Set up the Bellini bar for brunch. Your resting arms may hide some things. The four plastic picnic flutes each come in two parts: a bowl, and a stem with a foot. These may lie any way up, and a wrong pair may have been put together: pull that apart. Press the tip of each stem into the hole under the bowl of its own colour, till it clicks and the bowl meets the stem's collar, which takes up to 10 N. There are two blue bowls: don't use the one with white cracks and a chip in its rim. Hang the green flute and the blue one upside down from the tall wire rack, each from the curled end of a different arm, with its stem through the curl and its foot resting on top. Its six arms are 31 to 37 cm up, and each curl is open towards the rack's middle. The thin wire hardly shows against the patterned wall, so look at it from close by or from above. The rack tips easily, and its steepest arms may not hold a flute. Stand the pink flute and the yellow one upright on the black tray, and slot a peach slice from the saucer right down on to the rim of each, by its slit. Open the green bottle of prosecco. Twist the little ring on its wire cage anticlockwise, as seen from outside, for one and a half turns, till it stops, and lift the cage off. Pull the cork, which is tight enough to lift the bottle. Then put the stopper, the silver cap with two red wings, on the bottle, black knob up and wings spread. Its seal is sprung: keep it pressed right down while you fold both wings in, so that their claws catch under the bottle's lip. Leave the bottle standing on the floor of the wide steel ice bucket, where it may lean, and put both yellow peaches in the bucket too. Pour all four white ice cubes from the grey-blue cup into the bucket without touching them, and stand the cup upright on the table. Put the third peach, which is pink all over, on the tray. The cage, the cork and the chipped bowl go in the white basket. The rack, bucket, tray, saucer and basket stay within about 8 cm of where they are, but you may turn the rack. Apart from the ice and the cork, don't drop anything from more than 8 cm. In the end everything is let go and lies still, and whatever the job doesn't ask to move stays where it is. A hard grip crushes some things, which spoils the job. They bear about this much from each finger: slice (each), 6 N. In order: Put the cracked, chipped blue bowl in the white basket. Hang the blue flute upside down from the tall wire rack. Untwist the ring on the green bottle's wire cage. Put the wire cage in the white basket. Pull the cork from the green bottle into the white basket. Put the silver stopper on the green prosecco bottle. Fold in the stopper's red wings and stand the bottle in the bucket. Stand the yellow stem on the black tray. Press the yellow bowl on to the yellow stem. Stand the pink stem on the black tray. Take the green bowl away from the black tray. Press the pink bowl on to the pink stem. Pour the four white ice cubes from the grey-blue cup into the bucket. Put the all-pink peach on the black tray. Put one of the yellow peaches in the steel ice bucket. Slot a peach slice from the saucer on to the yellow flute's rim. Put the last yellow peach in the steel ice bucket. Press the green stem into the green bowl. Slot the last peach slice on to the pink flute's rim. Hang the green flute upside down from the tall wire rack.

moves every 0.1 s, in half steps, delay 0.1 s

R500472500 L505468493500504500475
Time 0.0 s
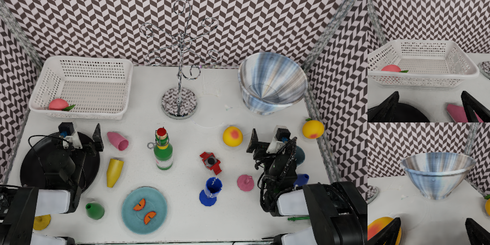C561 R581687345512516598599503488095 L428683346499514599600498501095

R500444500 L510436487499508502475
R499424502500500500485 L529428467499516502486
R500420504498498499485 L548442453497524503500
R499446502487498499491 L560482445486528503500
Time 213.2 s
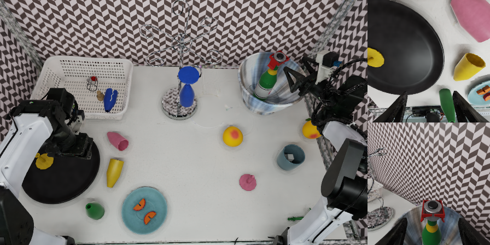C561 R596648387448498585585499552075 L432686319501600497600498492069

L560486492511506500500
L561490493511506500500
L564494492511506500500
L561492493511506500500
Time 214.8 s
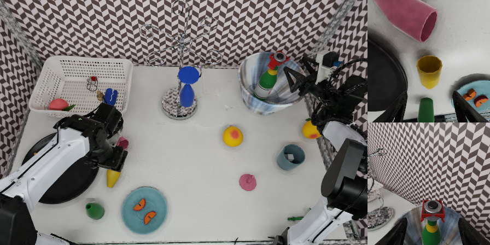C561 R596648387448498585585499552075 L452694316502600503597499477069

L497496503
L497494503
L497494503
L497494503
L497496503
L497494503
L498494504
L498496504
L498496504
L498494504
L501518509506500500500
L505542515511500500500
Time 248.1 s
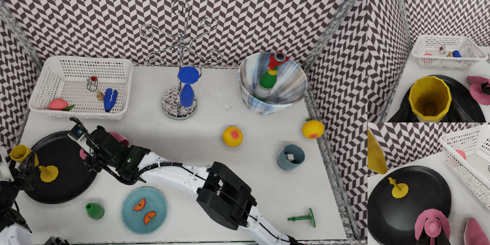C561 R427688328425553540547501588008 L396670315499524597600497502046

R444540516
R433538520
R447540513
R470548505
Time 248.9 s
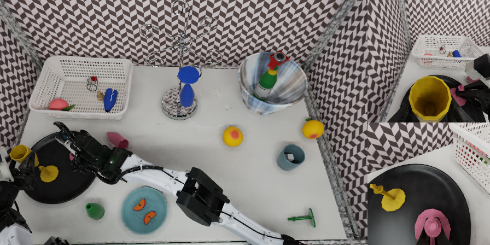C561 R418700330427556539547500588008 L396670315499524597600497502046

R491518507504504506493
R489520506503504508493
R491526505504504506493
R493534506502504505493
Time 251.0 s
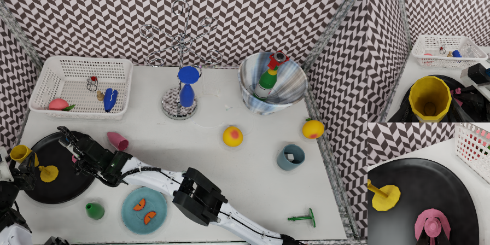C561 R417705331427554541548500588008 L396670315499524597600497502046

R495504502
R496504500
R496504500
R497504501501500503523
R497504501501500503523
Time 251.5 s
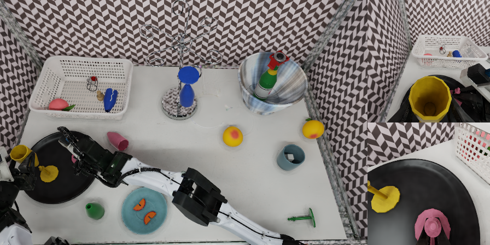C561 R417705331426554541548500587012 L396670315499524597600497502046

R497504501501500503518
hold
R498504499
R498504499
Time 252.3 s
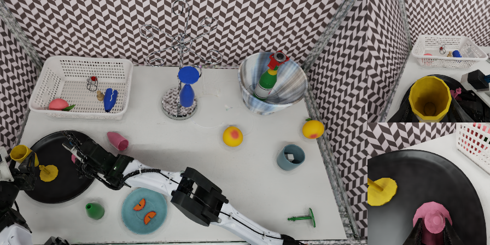C561 R421709329428556540548499588029 L396670315499524597600497502046

R553404472511488531500
R550396473518482544500
R546388478523478555500
R536382482526478558500
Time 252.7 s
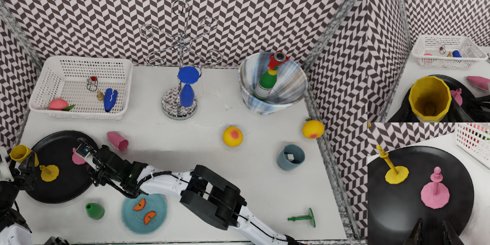C561 R432706321421549537543502590029 L396670315499524597600497502046

R526380494525480554500
R521378496524482551500
R516380494524484547500
R515386491522486542500
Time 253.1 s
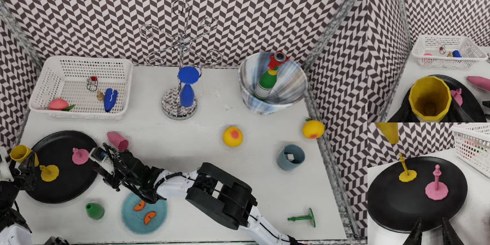C561 R437702320412533533537504593029 L396670315499524597600497502046

R514398493520488534500
R515406495518490529500
R517414496517490527500
R519418497515492526500
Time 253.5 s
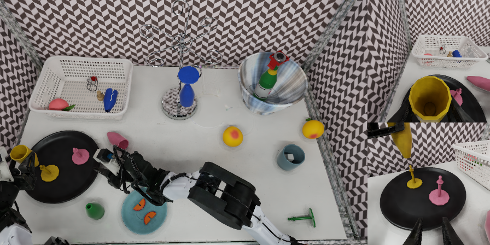C561 R439697318408523531532504595029 L396670315499524597600497502046

R515424500513492521500
R511434500511494515500
R506440502510496513500
R506444502508498512500
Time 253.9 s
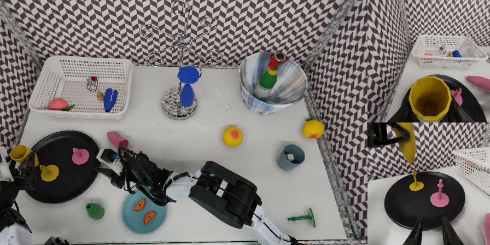C561 R440695318406518529530503595029 L396670315499524597600497502046

R506448502509498510500
R506448502507498509500
R506450502507498509500
R506450502507498509500
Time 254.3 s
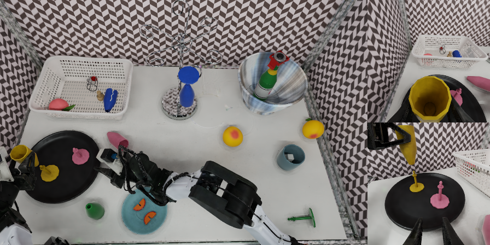C561 R440695318406518529530503595029 L396670315499524597600497502046

R506450502507498509500
R506450502507498509500
R506450502507498509500
R506454502508498508500
R506466502506500507500
R504484502
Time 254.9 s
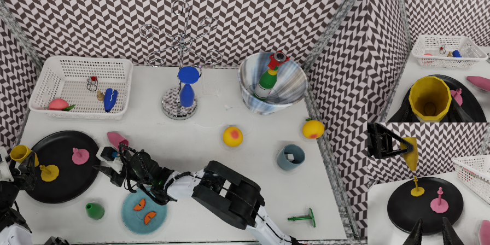C561 R440688318405513529529502596029 L396670315499524597600497502046

R503502499
R503508499
R503508499
R503508499
R502506501
R502506501
R502506501
R502506501
R502506501
R502506501
R502506501 L500506500
R500506500 L499514502
R500504500 L499514502
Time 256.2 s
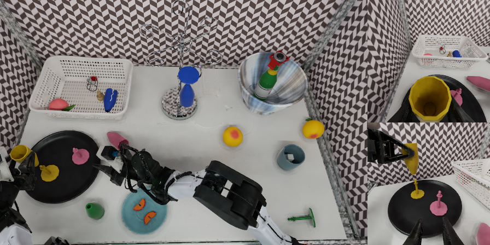C561 R440688318405512529529501596029 L396671315499524597600497502046

L497518501
L497516501
L497514501
R500504500 L497516501
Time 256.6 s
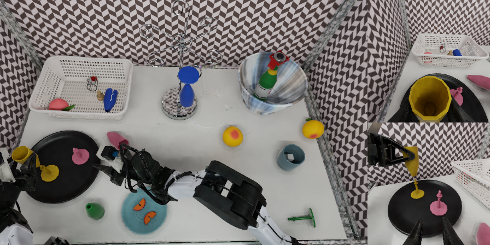C561 R440688318405512529529501596029 L395673315499525597600497502046

L497518501
L497516501
L499510502
L497504501
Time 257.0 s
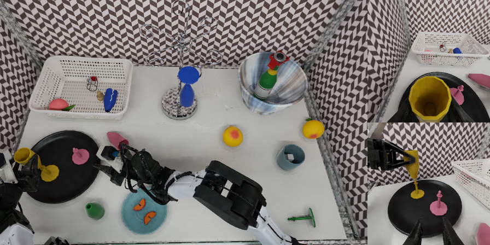C561 R440688318405512529529501596029 L395675315499525597600496502046

hold
L498504499
L500504500
L500506500
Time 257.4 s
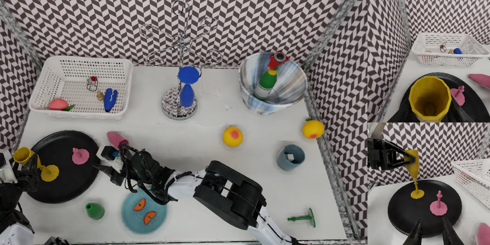C561 R440688318405512529529501596029 L395675316499524597600497502046

L500506500
L498506499
L498506499
L498506499
L500506500
L500506500
L500506500
hold
L500504500
L500510500
L500514500
L499518502
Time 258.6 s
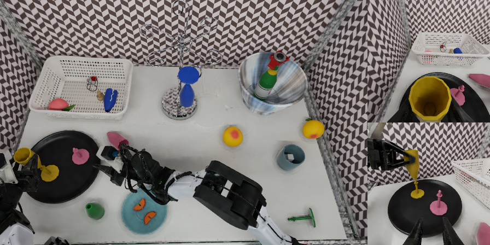C561 R440688318405512529529501596029 L395676315499524597600497502046

L499516502
L499514502
L501514503
L501508503
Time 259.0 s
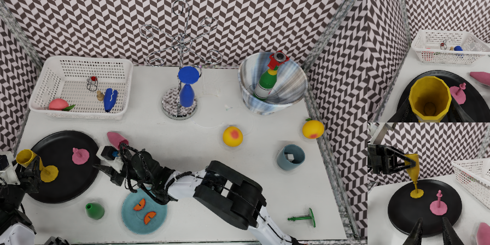C561 R440688318405512529529501596029 L395679315499525597600496502046

L501504503
hold
hold
hold
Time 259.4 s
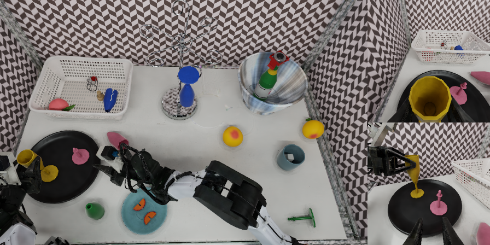C561 R440688318405512529529501596029 L395679316498524597600498502046

hold
hold
hold
hold
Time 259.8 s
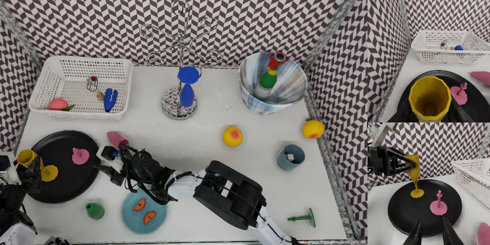C561 R440688318405512529529501596029 L395679316498524597600498502046

L500508500
L500514500
L507534494492498492490
L512554486485496483490
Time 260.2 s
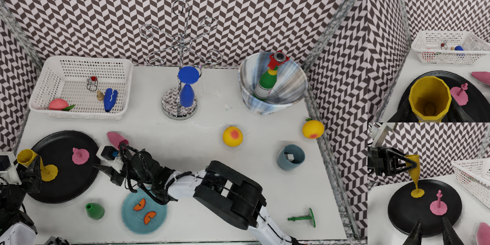C561 R440688318405512529529501596029 L395679316498523597600499502046

L518574477478494476490
L524594473471494466490
L529612467466494458490
L533628462460492451490
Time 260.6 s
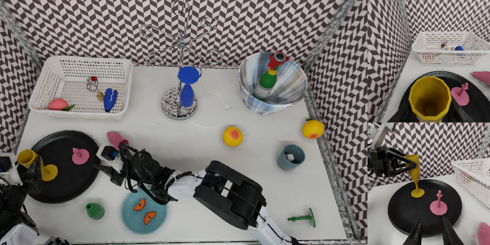C561 R440688318405512529529501596029 L395679316497521598600501502046

L533626468460492451490
L532614474463494454490
L528614468463494454490
L524614462462494456490
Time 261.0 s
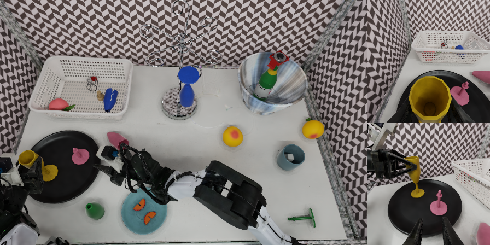C561 R440688318405512529529501596029 L395680316498522598600500503046

L529614456460494455490
L536614454461494453490
L541614459461494453490
L542616466461494453490
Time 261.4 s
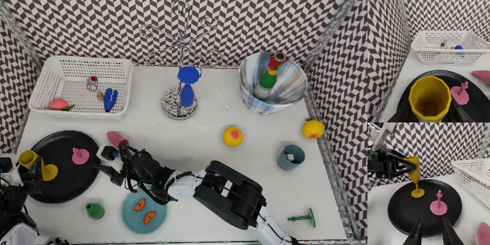C561 R440688318405512529529501596029 L396680315498522598600500502046

L531584478472496464490
L515552485480496476490
L505522493489500485490
L497492503499502497490
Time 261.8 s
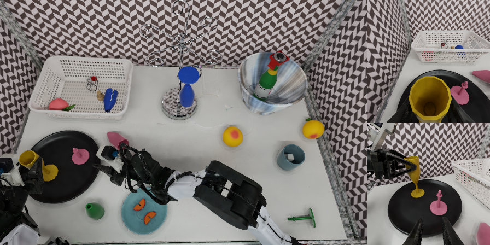C561 R440688318405512529529501596029 L396680315497522597600501503046

L494496504
L497498503
hold
hold
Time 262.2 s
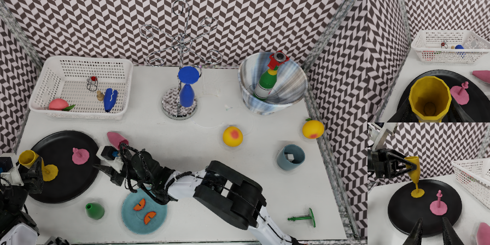C561 R440688318405512529529501596029 L396680316498523597600500502046

hold
L497482501
L496462505
L489460517
L481462531
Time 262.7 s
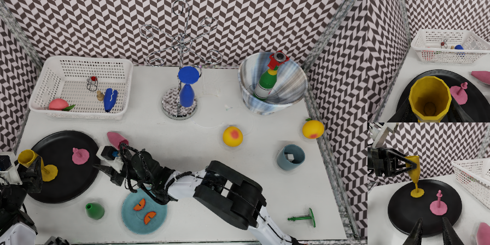C561 R440688318405512529529501596029 L395678316498524597600498502046

L473480545
L467486547
L467482543505498504490
L469472537509498510490
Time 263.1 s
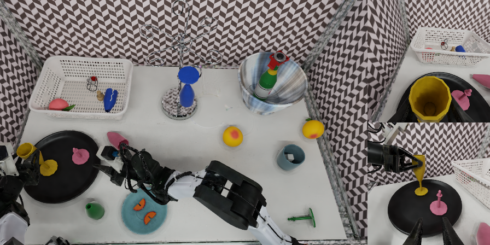C561 R440688318405512529529501596029 L392680322501529596600492501046

L473472534512498514490
L478476528511498511490
L482482518511498511490
L486486512509498510490
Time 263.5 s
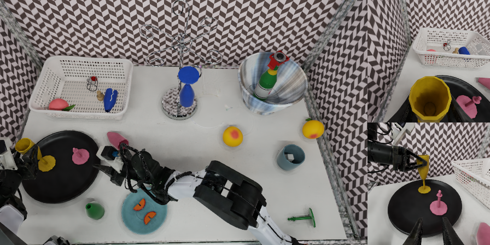C561 R440688318405512529529501596029 L390680326500527596600494501046

L488492508507498509490
L491494505508498508490
L494498504506498507490
L497504503504498506490
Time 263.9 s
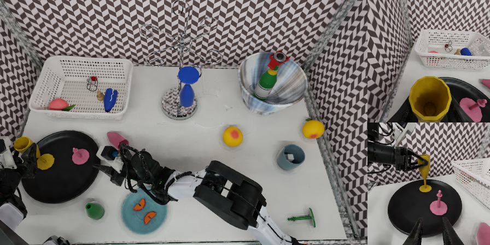C561 R440688318405512529529501596029 L389681327499526597600496502046

L499504502504500506490
hold
hold
L502504496
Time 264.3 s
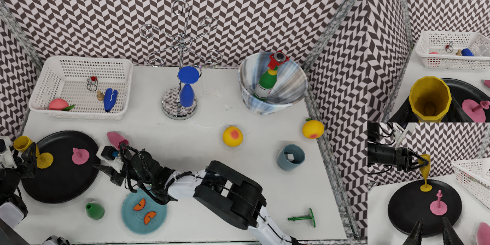C561 R440688318405512529529501596029 L388681327499524597600497502046

L502504496
L501504498
L501504498
L501504498
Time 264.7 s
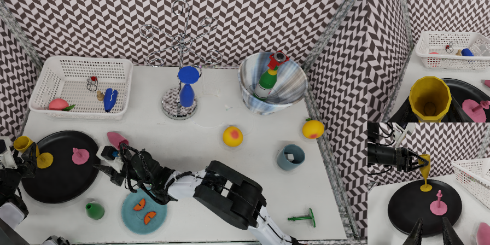C561 R440688318405512529529501596029 L388681327499524597600498502046

L501504498
L501504498
L501502498
L501502498
L501504498
L501504498
hold
R510504472496496488540 L501502498498498499523
R519508443495494476540 L501502498498498499523
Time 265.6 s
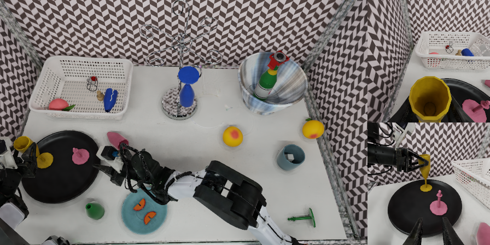C561 R440689318405513529529502596048 L388681327499524597600498502047

R523506438494494474523 L501504498498498499521
R523484425496492472500
R525476419496490472500
R529486430497492471500
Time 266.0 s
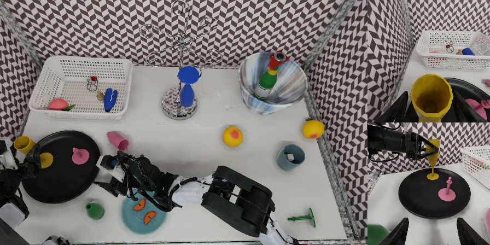C561 R444691307407529524525502597071 L388681327498524597600498503067

R533494427496494468500
R538502425496494464500
R538506429495494465500
R540504426493492465500
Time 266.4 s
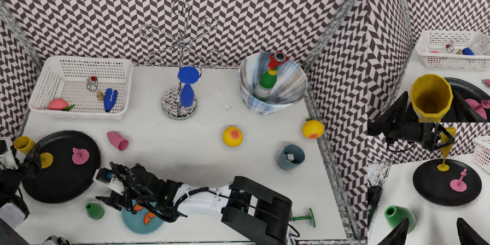C561 R448690295412543518521501598071 L388681327498525597600498503067

R543506423494494463500
R540510430495494465500 L500496500
R514520450495494470500 L500490478
R493528475497498477500 L501486461
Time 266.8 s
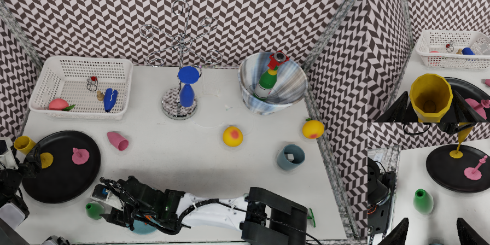C561 R453692284419557513516501599071 L389681327498525597600497503067

R478528491497500481500 L505486452
R479522493498500488500 L504492465
R490518492499498491500 L510502472499508497500
R496506494 L511504474500508496500
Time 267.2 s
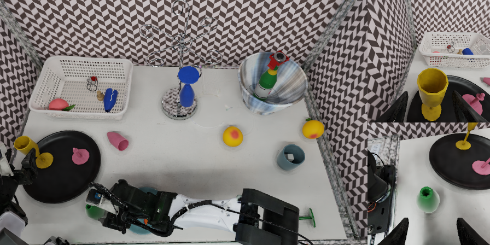C561 R450696284423563512516501599071 L388679321496524597600499504067

R493498495 L509500473499506497500
R493496497 L510496476501506498500
R493494497 L508496480500506500500
R491494496 L508498480501506498500
